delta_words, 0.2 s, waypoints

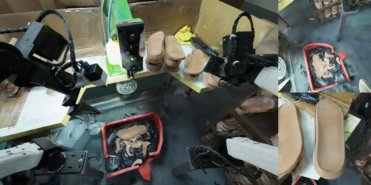R 360 355 396, 41 64 65, 82 6 -58, 92. L -119 312 223, 71 71 5, -3 10 -99, 93. Camera 483, 1 79 62, 100 -1 0

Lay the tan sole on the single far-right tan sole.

R left 1 near 8 tipnear 2 close 1 L down 2 near 3 tipnear 1 open 1
